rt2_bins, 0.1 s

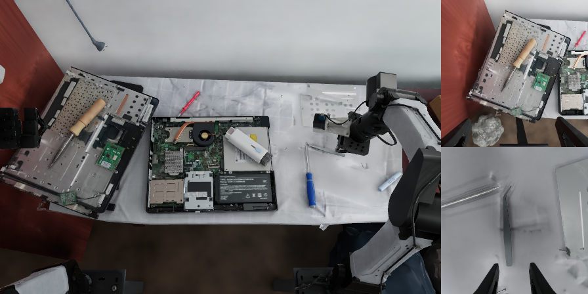R 355 -355 48, 7 13 -99, 95 -31 3, 35. L 275 360 304, 47 1 -88, 2 -100 0, 95. Camera 4 5 852, 39 -4 -92, -1 -100 4

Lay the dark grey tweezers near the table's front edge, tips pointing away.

0 128 128 128 128 128 129 159 128 128 128 128 128 128 0
